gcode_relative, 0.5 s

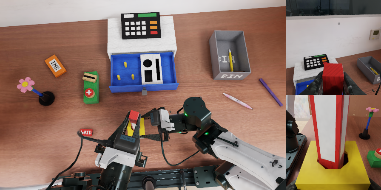R 169 35 185, -2 98 -18, 100 2 3, 52. L 157 46 380, 94 -34 2, -34 -94 -1, 18. Camera 72 30 786, 32 -2 -95, -7 -100 0

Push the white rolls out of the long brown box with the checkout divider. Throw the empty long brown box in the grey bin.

T1 G91 G1 X0.0 Y0.0 Z0.0 A0.0 B0.0 C0.0 S10.3
T2 G91 G1 X1.2 Y0.6 Z-10.4 A0.0 B0.0 C0.0 S0.0
